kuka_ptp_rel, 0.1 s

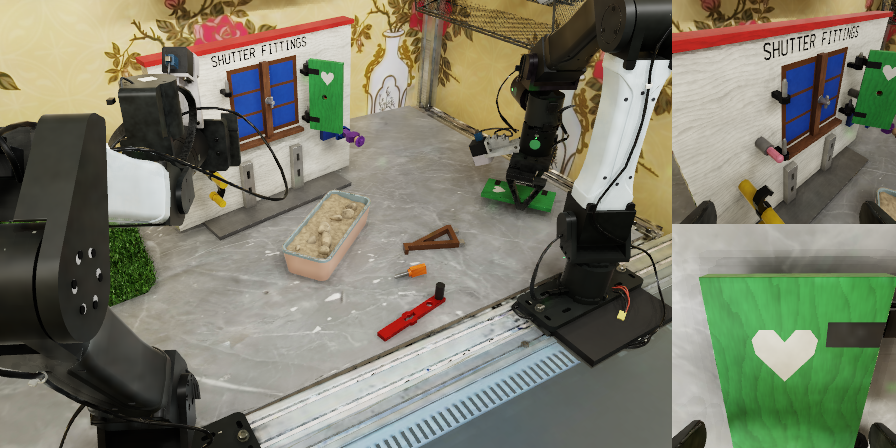R joints -28 95 53 -48 1 -62, 237 -426 31, 0 -2 -100, 58 -82 2, 87. L joints -26 64 29 28 6 1, 335 129 244, 85 -52 -12, -52 -85 0, 75. Camera -355 291 545, 73 -39 -56, -47 -88 0

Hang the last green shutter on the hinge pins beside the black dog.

R: PTP_REL {A1 0.00, A2 0.02, A3 -0.03, A4 0.05, A5 0.00, A6 -0.01}
R: GRIP(87.6)
L: GRIP(75.4)
